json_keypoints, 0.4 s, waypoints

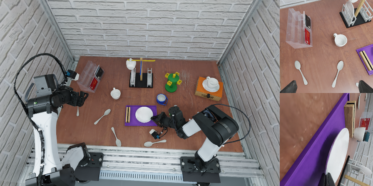R 245 -60 30, 40 75 -52, 24 47 85, 4. L 251 312 290, 68 -21 -70, -30 -95 -1, 84. Camera -150 -5 932, 54 3 -84, 4 -100 -1
{"right": {"points": [197.1, -150.0, 92.7, 241.8, -65.1, 19.7, 247.4, -54.0, 39.8]}, "left": {"points": [168.7, 337.2, 373.8, 235.3, 262.7, 289.5, 266.3, 362.0, 290.3]}}

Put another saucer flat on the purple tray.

{"right": {"points": [197.6, -150.2, 89.8, 244.3, -66.1, 17.3, 249.2, -56.6, 34.2]}, "left": {"points": [168.8, 337.2, 373.9, 235.3, 262.7, 289.6, 266.3, 361.9, 290.4]}}
